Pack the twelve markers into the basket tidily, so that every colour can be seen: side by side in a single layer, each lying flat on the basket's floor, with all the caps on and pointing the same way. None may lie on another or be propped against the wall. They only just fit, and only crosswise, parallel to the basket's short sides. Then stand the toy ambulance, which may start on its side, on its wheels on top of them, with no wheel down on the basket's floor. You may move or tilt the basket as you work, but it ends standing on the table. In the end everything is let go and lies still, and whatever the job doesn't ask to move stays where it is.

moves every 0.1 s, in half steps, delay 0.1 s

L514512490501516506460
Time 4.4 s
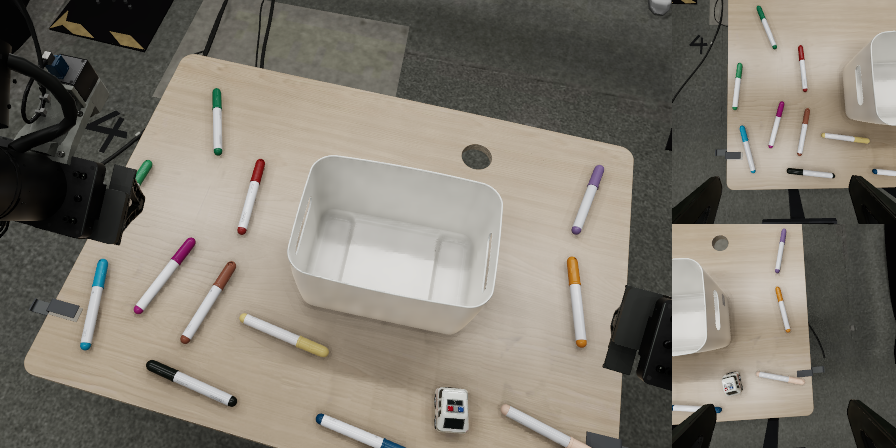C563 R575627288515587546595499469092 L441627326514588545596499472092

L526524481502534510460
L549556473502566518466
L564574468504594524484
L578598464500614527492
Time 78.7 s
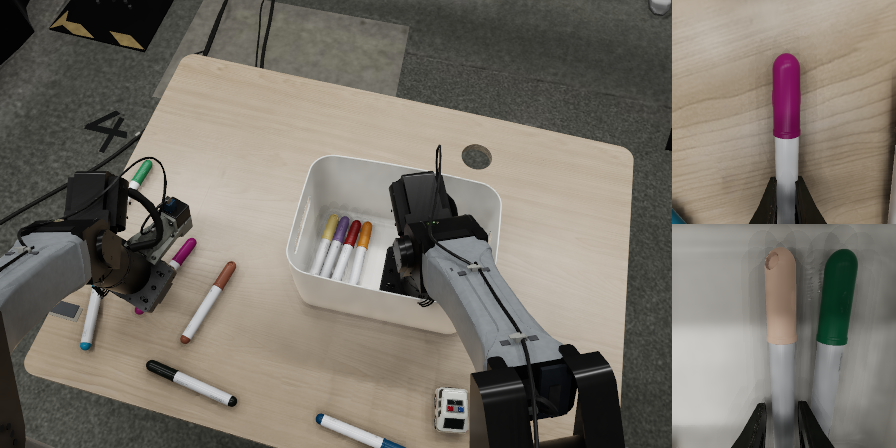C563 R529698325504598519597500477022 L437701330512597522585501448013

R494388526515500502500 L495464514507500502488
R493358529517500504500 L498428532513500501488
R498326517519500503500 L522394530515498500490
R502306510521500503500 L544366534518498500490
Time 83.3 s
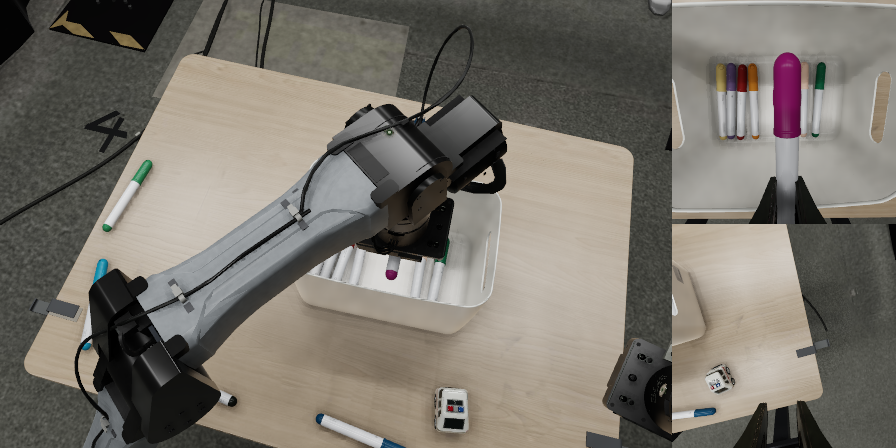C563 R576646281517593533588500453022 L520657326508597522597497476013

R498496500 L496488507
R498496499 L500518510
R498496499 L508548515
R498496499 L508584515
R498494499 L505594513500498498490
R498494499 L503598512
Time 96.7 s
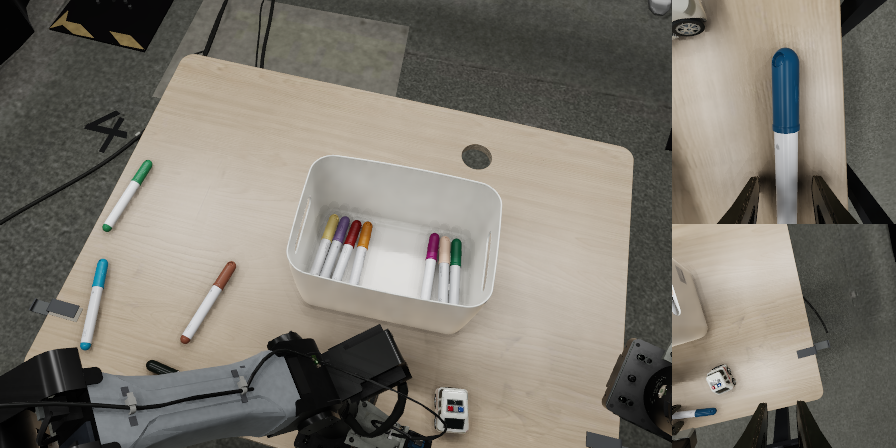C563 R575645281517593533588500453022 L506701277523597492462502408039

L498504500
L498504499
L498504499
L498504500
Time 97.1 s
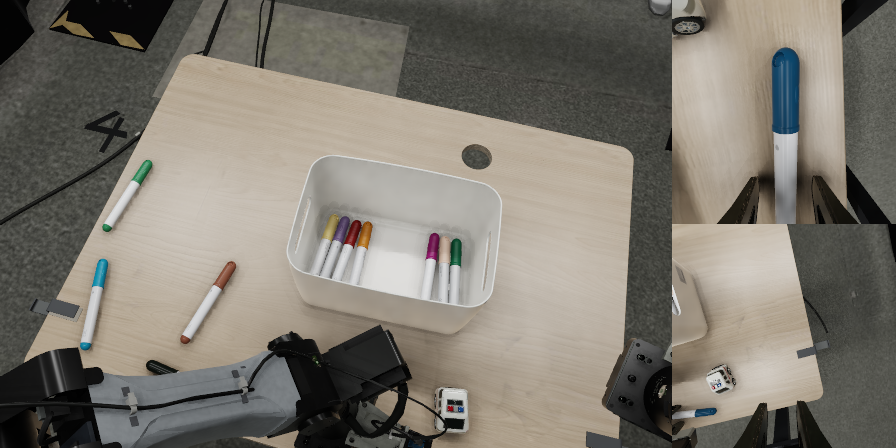C563 R575645281517593533588500453022 L506701277523597492463501407039

L498504500
L498504500
L498504500
L498504500
L498504500
L498504499
L498504500
L498504500499500502461
L498504500499500502461
L497504503500500502485
L496504501500500502488
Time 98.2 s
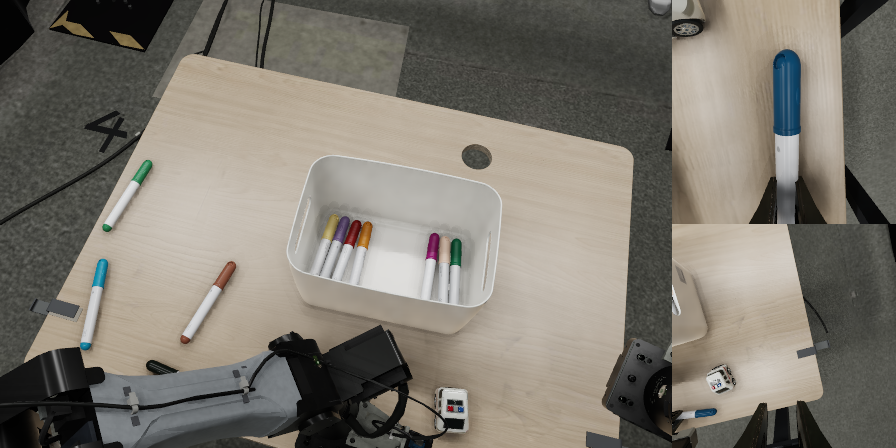C563 R575645281517593533588500453022 L506701277523597491462501407013

L496504501500500502488
L496504501500500502488
L496504501
L496504501
L510468508503500495490
L526434514507500488490
L529398526507484488490
L536368536507470486490
L539342556507440486490
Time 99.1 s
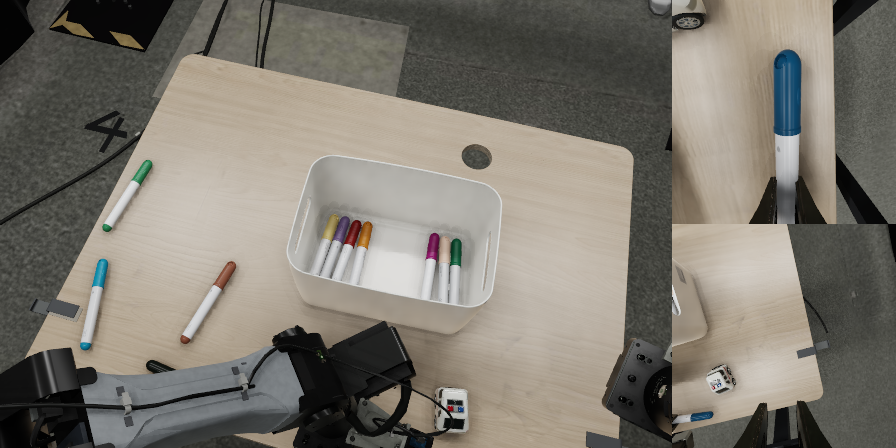C563 R575645281517593533588500453022 L505694278519598491467498406013

L538332571506416490490
L535326584506398490490
L533322593507390488490
L533342607507380488490
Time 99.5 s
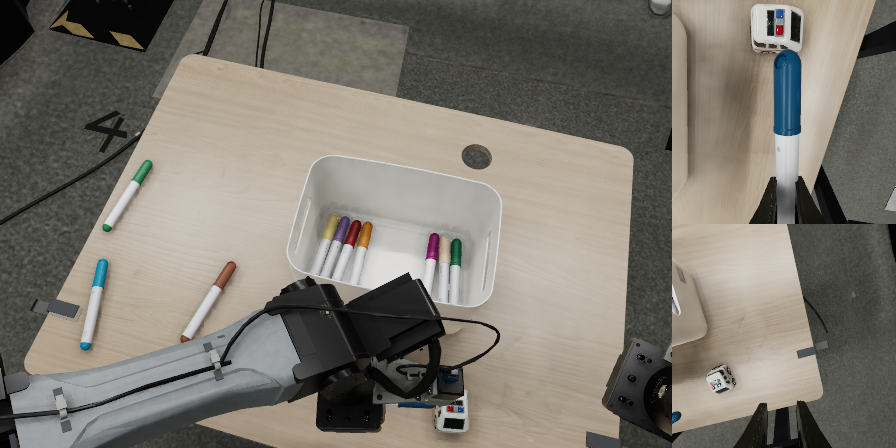C563 R575645281517593533588500453022 L510669287520598501508499400013

L533362617505372488490
L536398635505370488490
L539424647507370486490
L533454642509384485490
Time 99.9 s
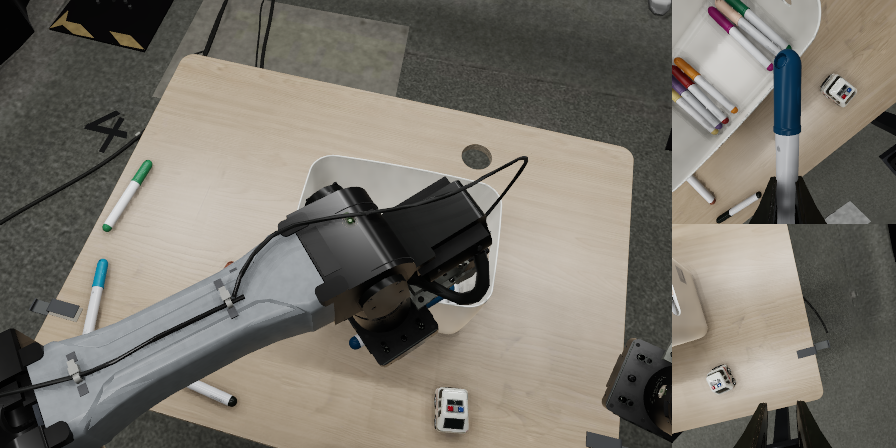C563 R575645281517593533588500453022 L518653305516598513564500423013

L528470629509398485490
L517482603509414487490
L514488587511422487490
L505490563512440489490
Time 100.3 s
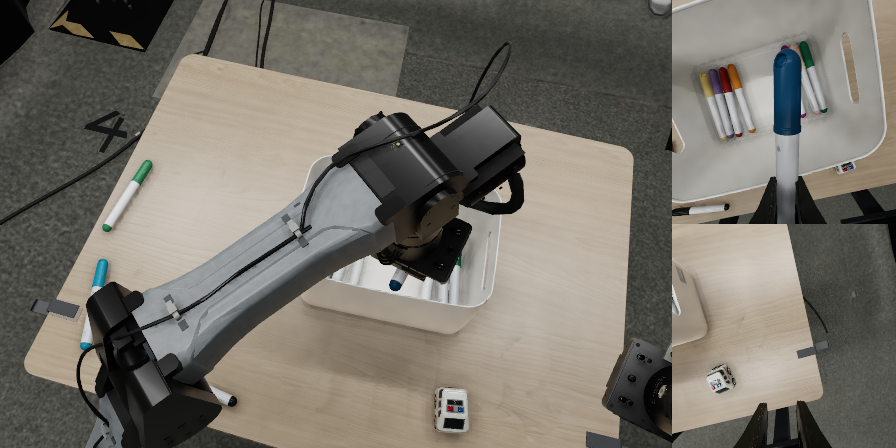C563 R575645281517593533588500453022 L524654322511597521592499460013

L500488549510454489490
L494492526507472494490
L491498513504484499490
L492496508504492501490
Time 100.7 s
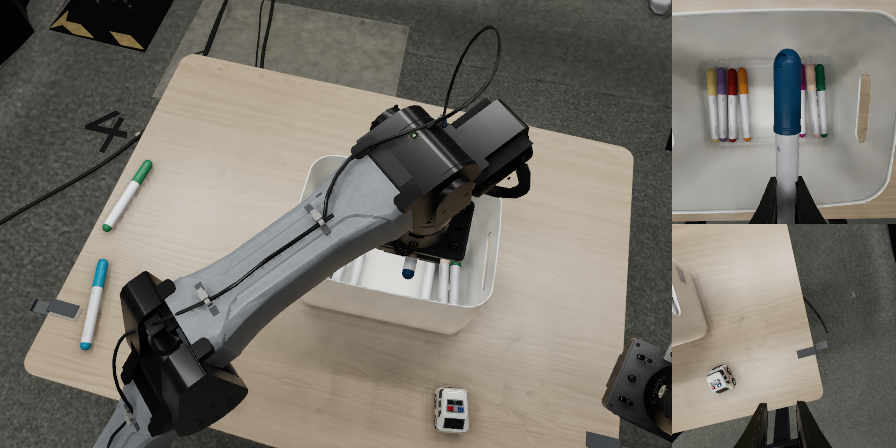C563 R575645281517593533588500453022 L524657326508597523597498475013

L489494507504494501490
L492488508506496500490
L492488508506496500490
L492484510506498500490
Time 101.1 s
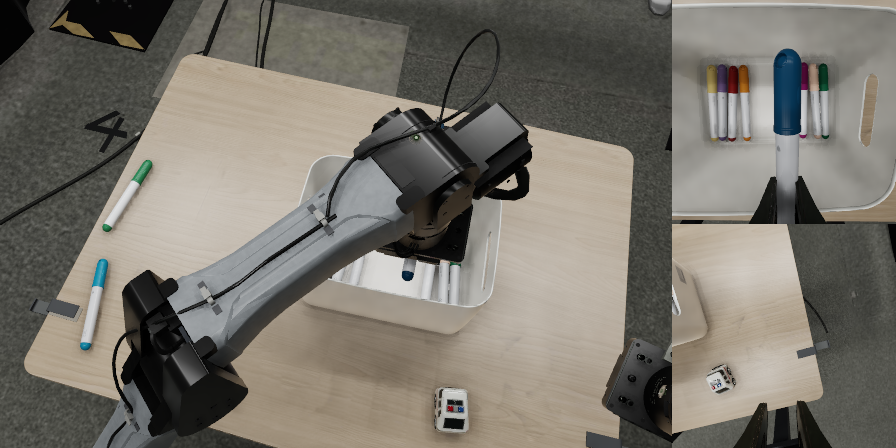C563 R575645281517593533588500453022 L524658326507597523597499477013

L492484510506498499490
L492484510506498499490
L492484508506498499490
L494484508506498499490
L494484508506498499490
L494482508506498499490
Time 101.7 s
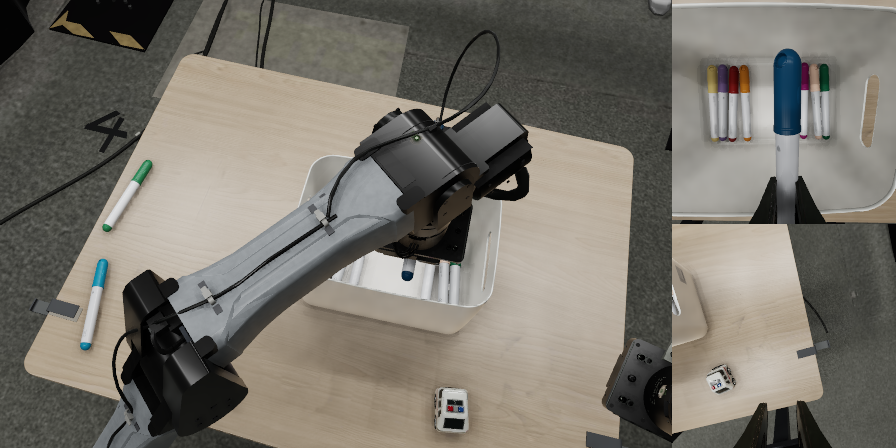C563 R575645281517593533588500453022 L524658326507597523597499477013

L494482508506498499490
L494482508506498499490
L494482508506498499490
L492482508506498499490
L494482508506498499490
L495484505
L495484505
L497484505
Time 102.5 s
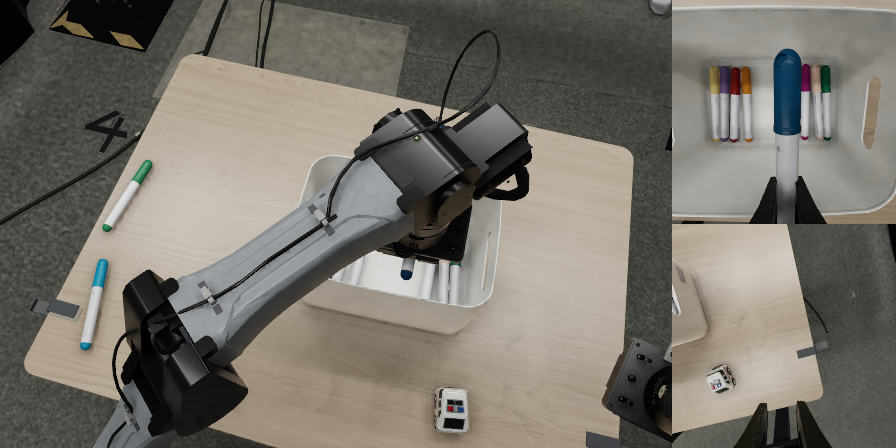C563 R575645281517593533588500453022 L524658326506597524597500477013

L497484503
L497482505
L497484503
L497484505
L497484503
L497484503
L503514505
L508544508
L508574506500498502490
L507578504
L510580506502498500490
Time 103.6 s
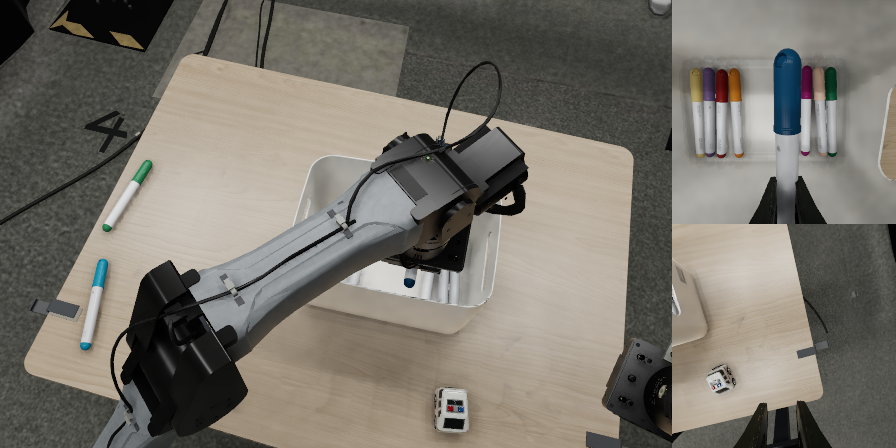C563 R575645281517593533588500453022 L527672328506597524597500478013

L505590505
L500588502
L498592499
L493582496497500505490
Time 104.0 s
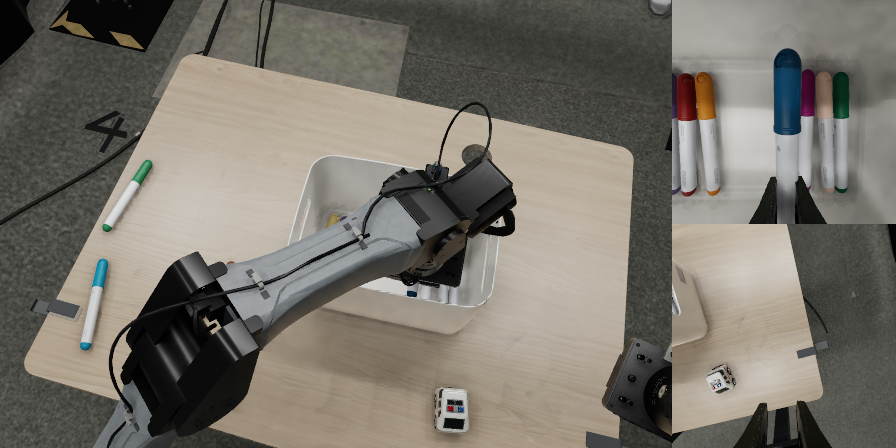C563 R575645281517593533588500453022 L528687330507596525598498478013

L493570496498500507490
L493550498
L496536499
L498520499
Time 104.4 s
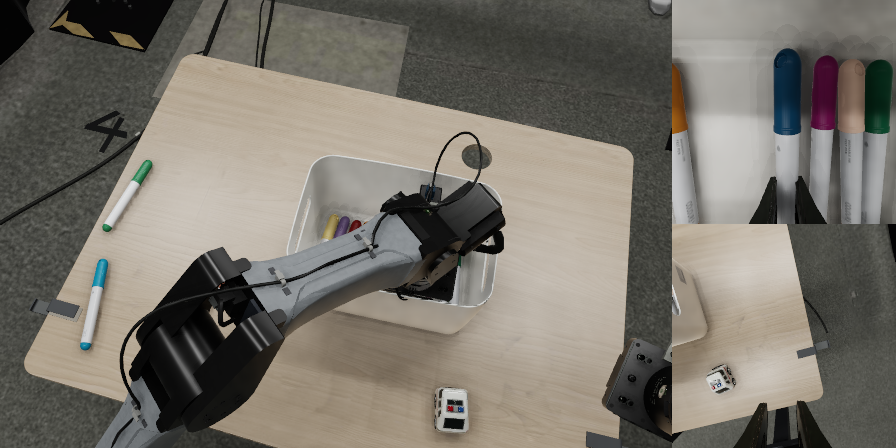C563 R575645281517593533588500453022 L528697329506597524598500478013

L498512499
L498508499
L498508500
L498508499
L498506499
L498506499
L498506499
L498506499
L498506499
L498506500
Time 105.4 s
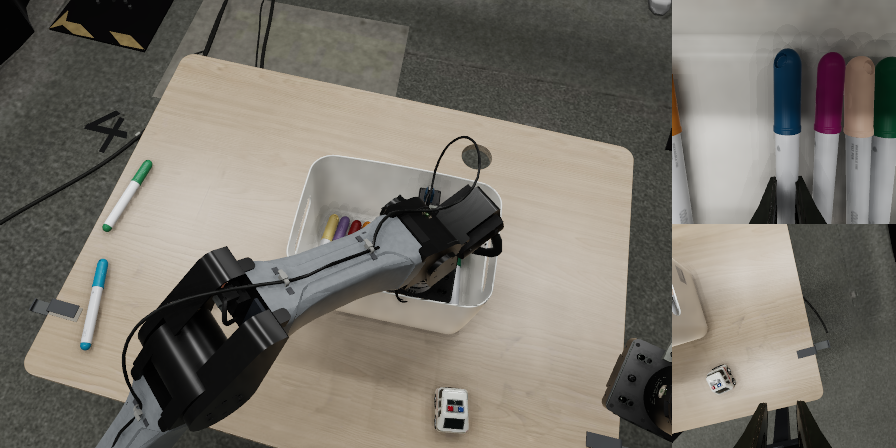C563 R575645281517593533588500453022 L527698329505597524598500478013

L500504500
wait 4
L500502498500500500514
L500500500500500500509
L500500500500500500506
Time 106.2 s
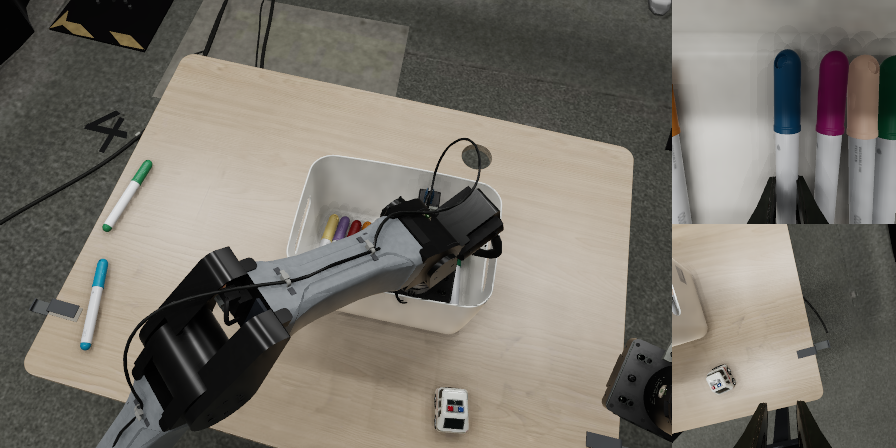C563 R575645281517593533588500453022 L527698329505597524598501478023

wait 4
L510460508504500493500
L520418514507500488500
L518382514507500488500
L520352514511500485500
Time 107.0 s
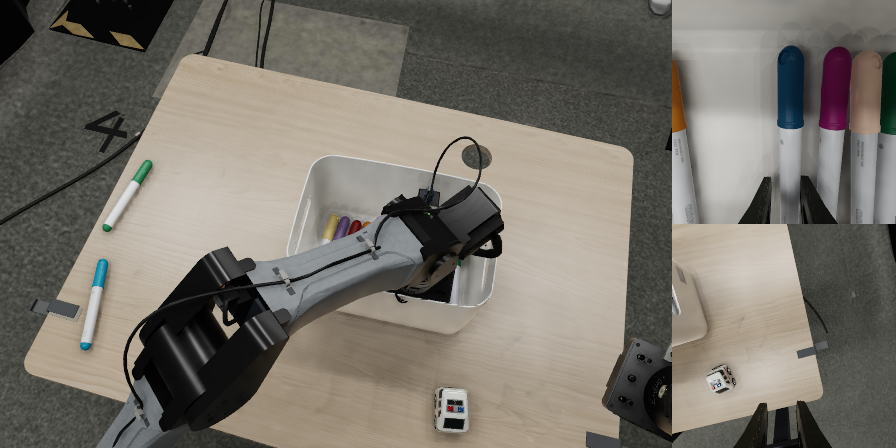C563 R575645281517593533588500453022 L527694329503597523598502478022

L507326513511500485500
L493302512511502485500
L445322526509504485500
L396358536506508490500
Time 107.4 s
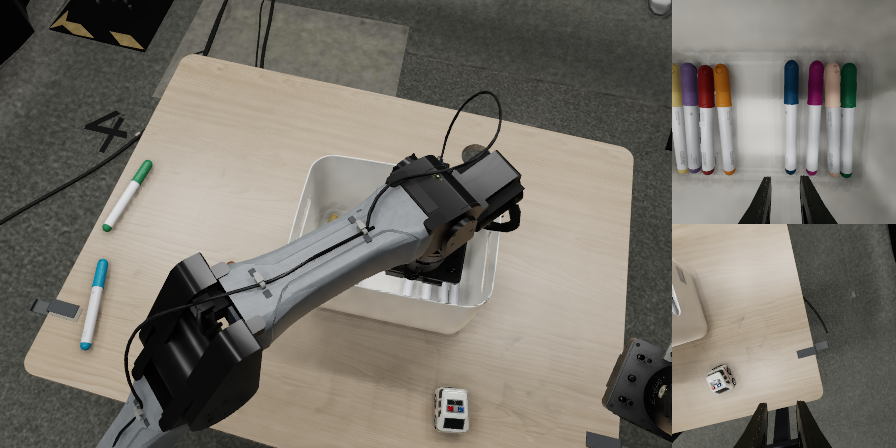C563 R575645281517593533588500453022 L526674329503597523597502477022

L354386543501510496500
L341404542500514498500
L350412533499518496500
L354414526499522496500
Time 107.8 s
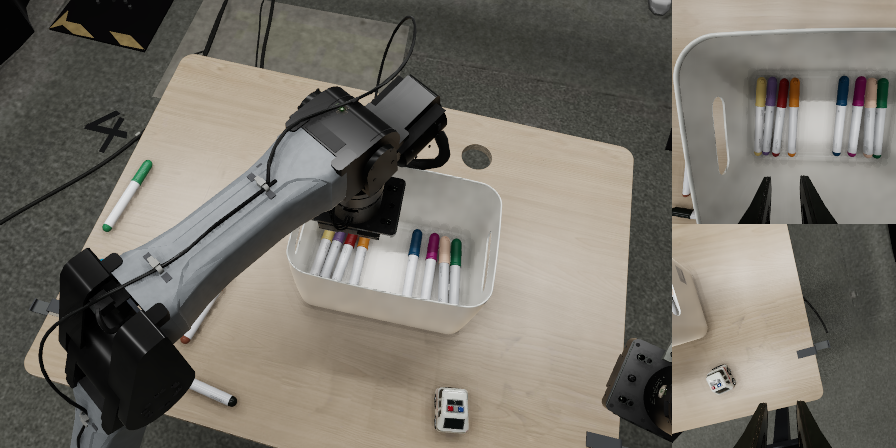C563 R575645281517593533588500453022 L500661338502598522597503478022

L352426525500520494500
L350438525502520493500
L347460524502520493500
L349476523503520495500
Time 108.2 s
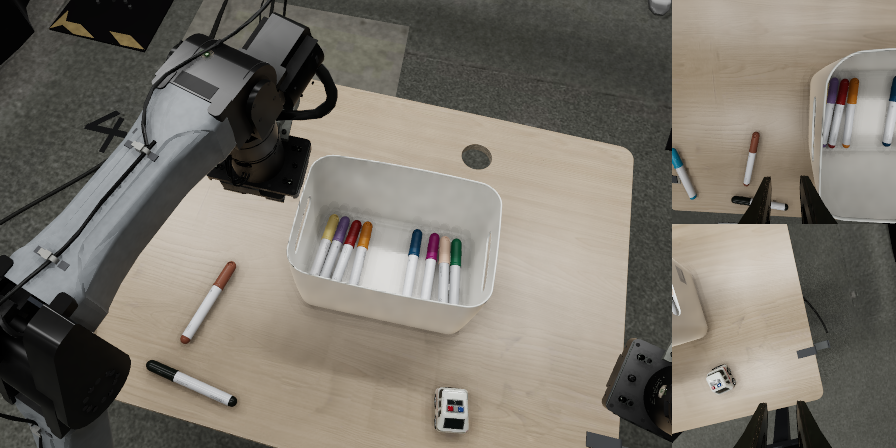C563 R575645281517593533588500453022 L474654345501598520597503476022

L356500526505520495500
L363514528507520494500
L368538525504522493500
L370554526504522493500
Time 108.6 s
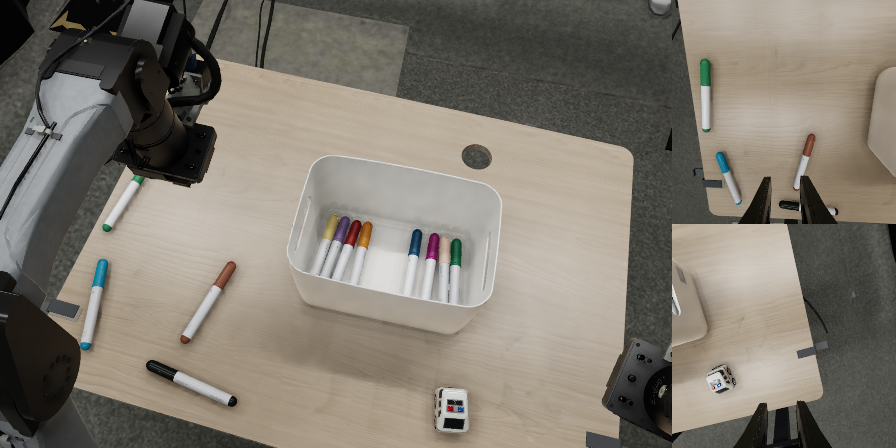C563 R575645281517593533588500453022 L448661352502598519597503475022

L376556523505522495500
L380556524505522495500
L397560524505522495500
L409566523502520493500
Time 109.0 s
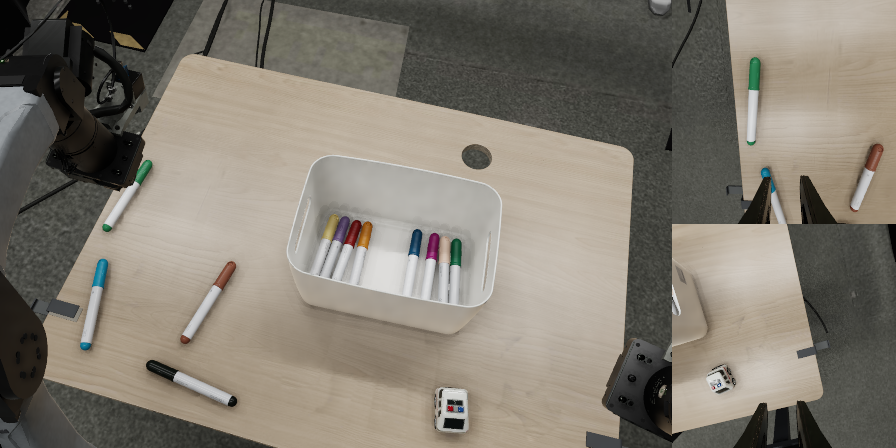C563 R575645281517593533588500453022 L425672357503598522596503472022

L440564515502520493500
L462558514502518493500
L489544505502516493500
L501532504502512493500
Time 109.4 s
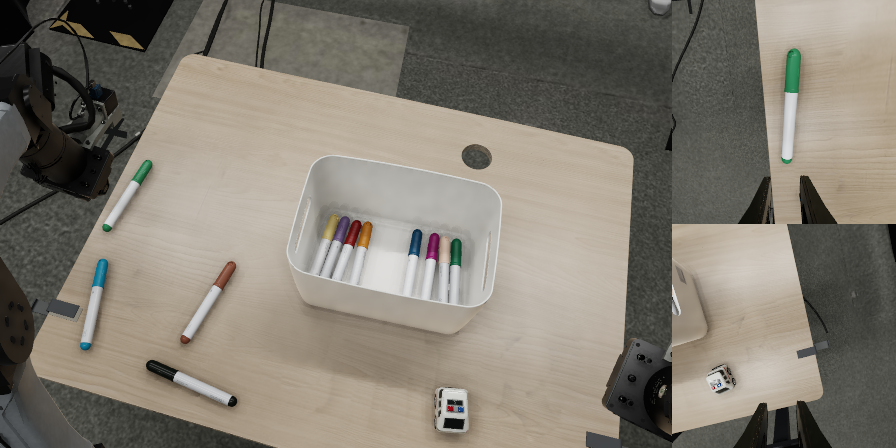C563 R575645281517593533588500453022 L416683360505598521594503466022

L509514502502508493500
L513504503502508493500
L513498501502506493500
L511498501502506493500
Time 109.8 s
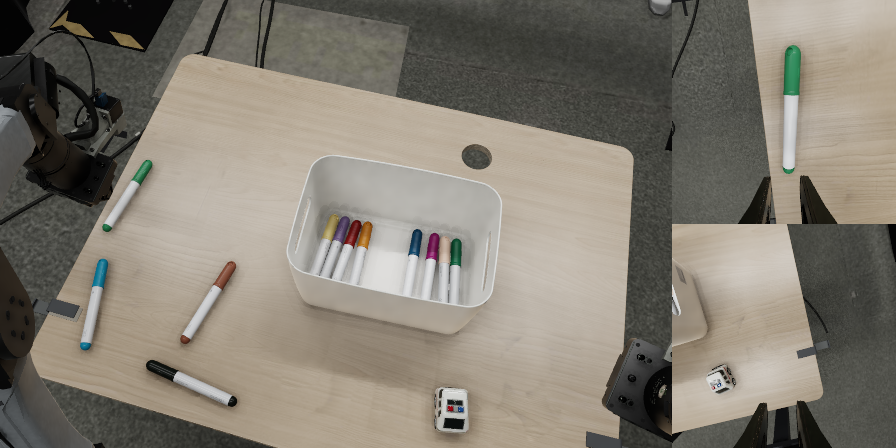C563 R575645281517593533588500453022 L416685360505598521593503464022

L508498500502506493500
L509498502502504493500
L506498500503504495500
L506498500503504495500
L506496500502504493500
L506494500502504493500
L507494502503504495500
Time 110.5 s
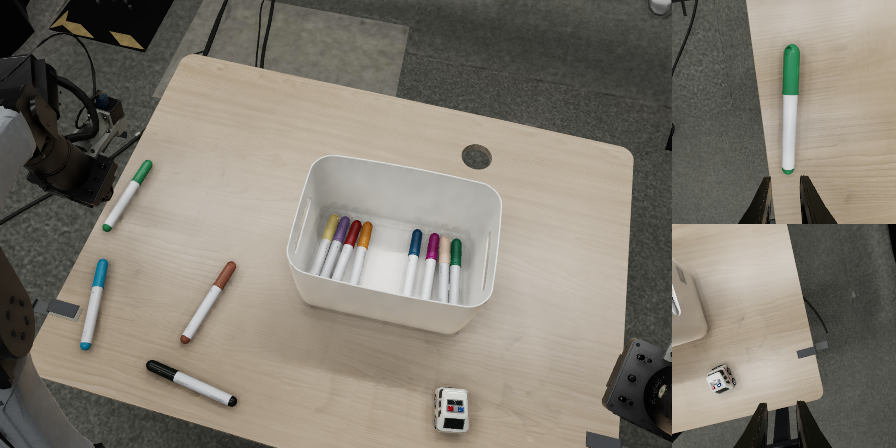C563 R575645281517593533588500453022 L416686360506598521593502464022

L507494502503504495500
L505494503503504495500
L505494503503504495500
L507494502503504495500
L507494502503504495500
L507494502503504495500
L506494500503504495500
L505494503503504495500
L504494501503504495500
L504494501503504495500
L504494501503504495500
L506494500503504495500
L504494501503502495500
L504494501
L504494501
L504494501
L513520509502504493518
L518546516504504491518
L516564515500504492509
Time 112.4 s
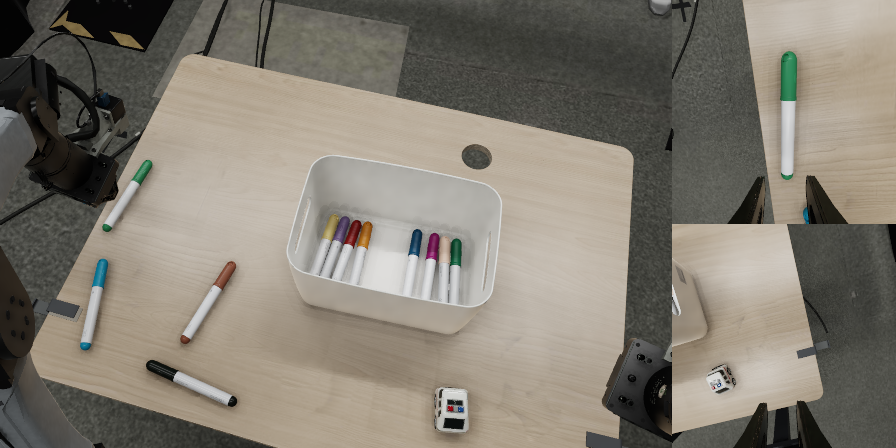C563 R575645281517593533588500453022 L417688362508597525593502463039

L516572504494504493500
L513556503495502495500
L511542503
L509528504
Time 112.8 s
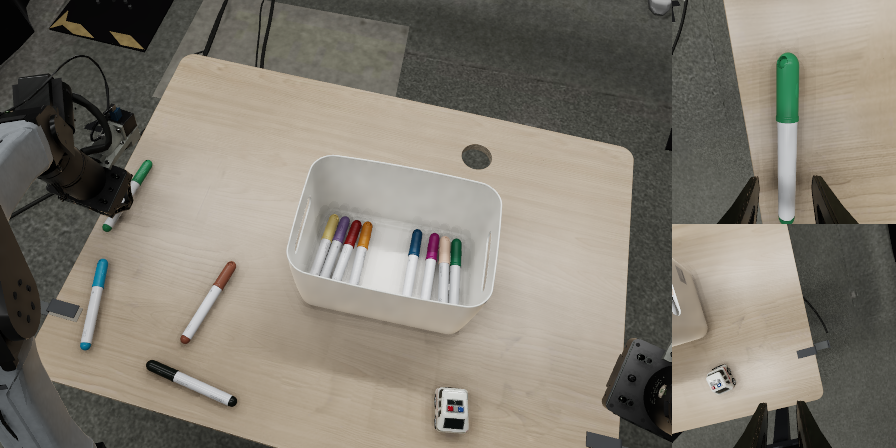C563 R575645281517593533588500453022 L418698363510597523593499462039

L509524502
L508518498
L508512498
L503508497498500500500
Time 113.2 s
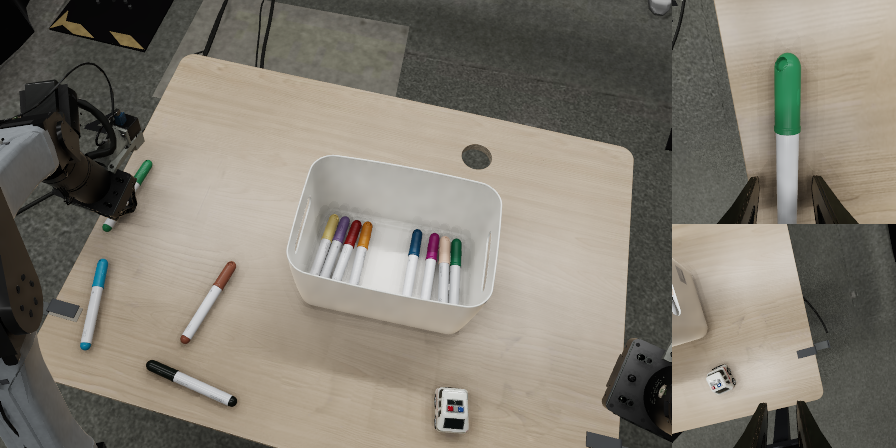C563 R575645281517593533588500453022 L418700363510597523593499462039

L498506499499500504500
L498506499
L498504499
L500504498
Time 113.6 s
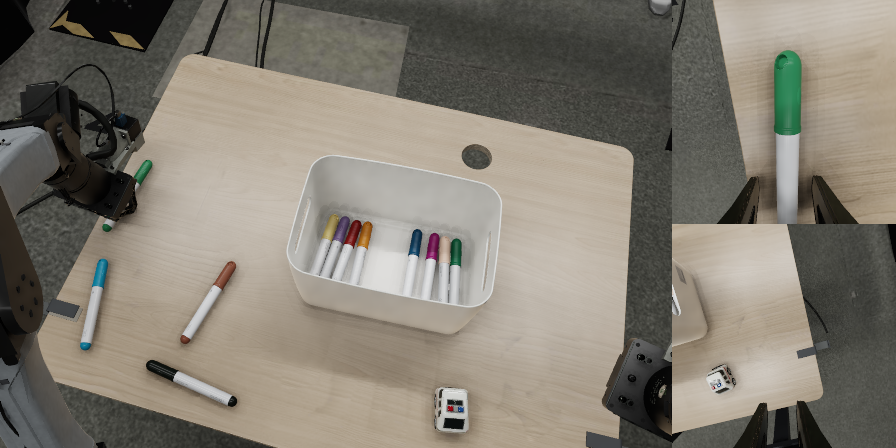C563 R575645281517593533588500453022 L418700363510597523593500462039

L500504498
L500504498
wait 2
L500502500499500502461
L500502500498500500461
L500502500500500500486
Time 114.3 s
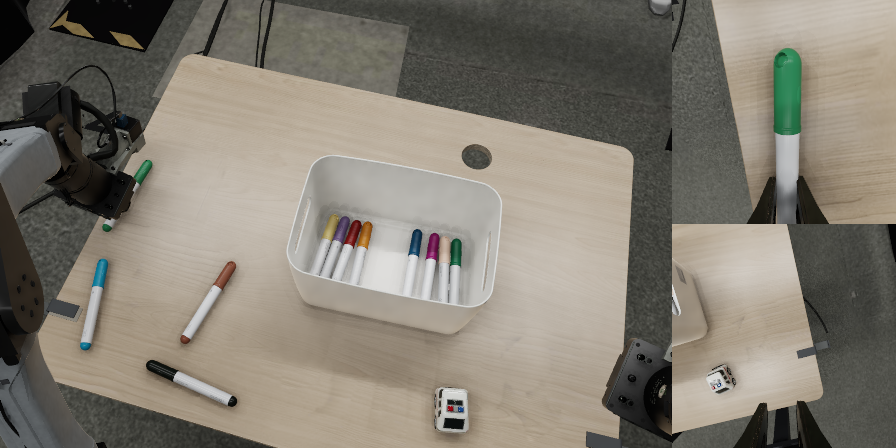C563 R575645281517593533588500453022 L418701363509597523592501462013

L500502500500500500488
L500502500500500500488
L500502500500500500488
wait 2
L497464513506500500490
L497426528513500503490
L522400521513498503490
L546380518515498502490
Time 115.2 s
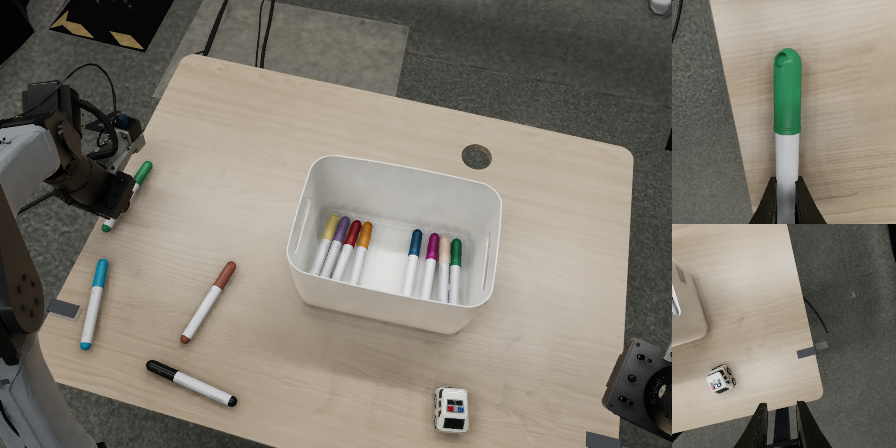C563 R575645281517593533588500453022 L418699363508597521592500461013

L587380486510494500490
L609388465506490499490
L621374466510484500490
L623368471514482497490
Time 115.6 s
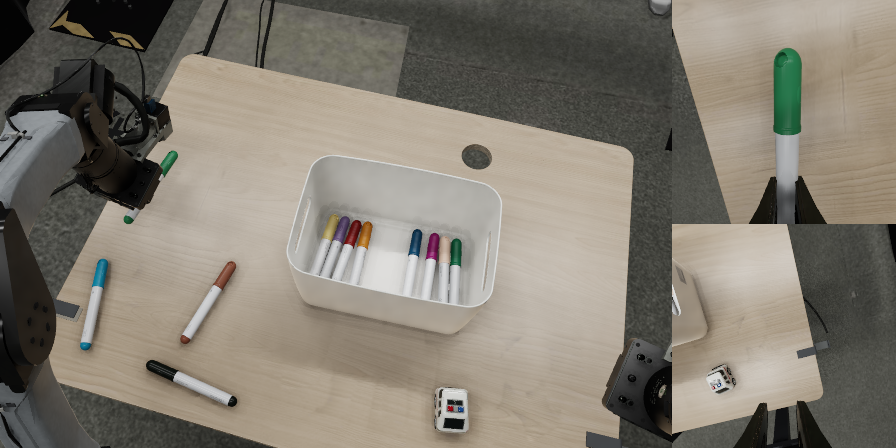C563 R575645281517593533588500453022 L437685357509598519591500459013

L621370472514480497490
L619368472516478496490
L618370471516480496490
L619372466515482494490
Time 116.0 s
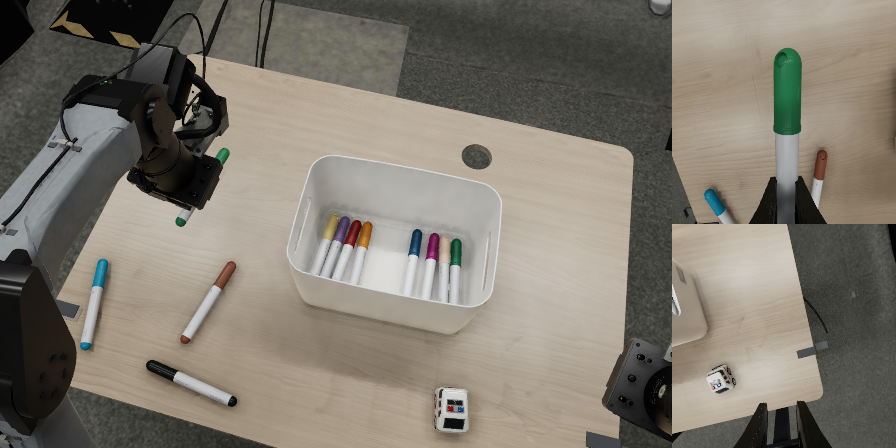C563 R575645281517593533588500453022 L460671349508598518592500461013

L619386466513484495490
L621398466511486495490
L625410463511482495490
L629426464509480494490
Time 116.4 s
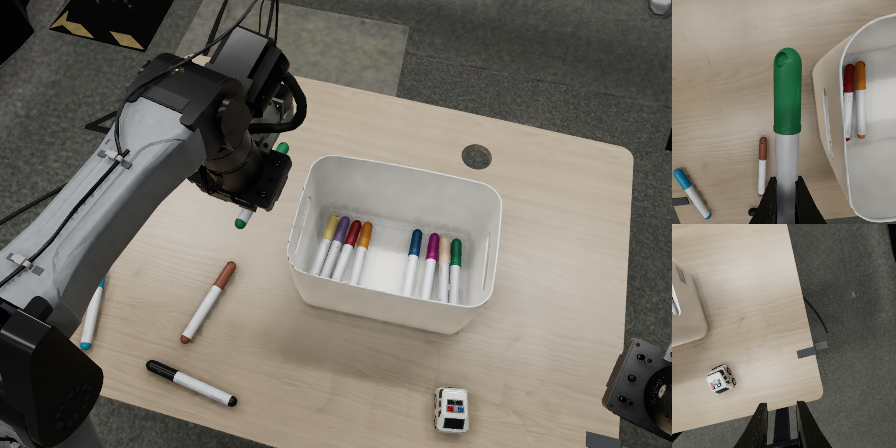C563 R575645281517593533588500453022 L482656341509598520592500461013

L629448462507476494490
L629458464509474494490
L614472468509476494490
L602482472509478494490
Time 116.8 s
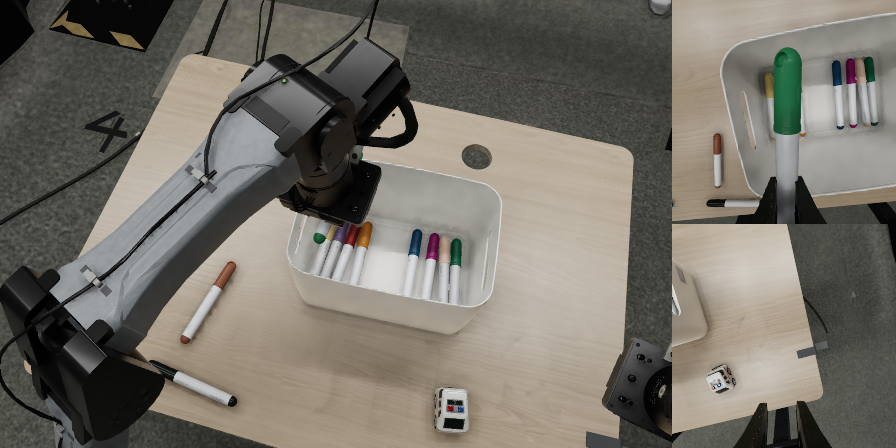C563 R575645281517593534588500453022 L506651332509597522593499464013

L578492481507476494490
L563500488507474494490
L533514492504476499490
L515524492500480502490
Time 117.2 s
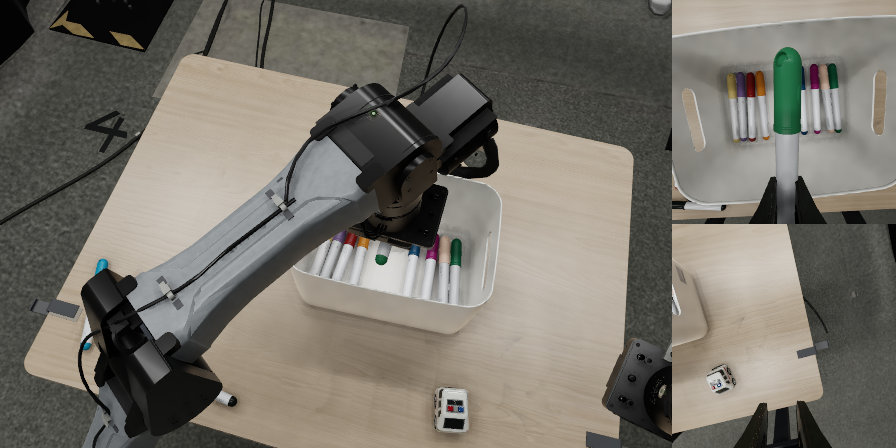C563 R575645281517593534588500453022 L519654327508597523596499471013

L497514503502484501490
L488508511503486503490
L486496512502490501490
L488492511504492501490
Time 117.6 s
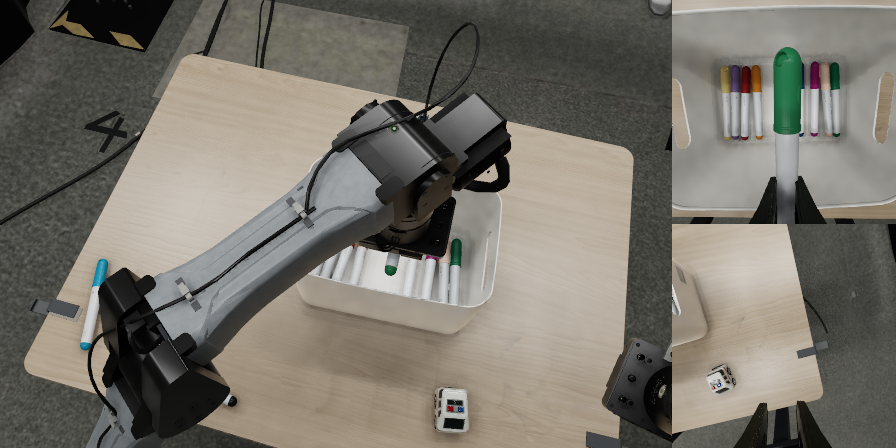C563 R575645281517593533588500453022 L519657327506597523597500476013

L492492508504494501490
L492492508502494501490
L492492508
L494492508
L496490509
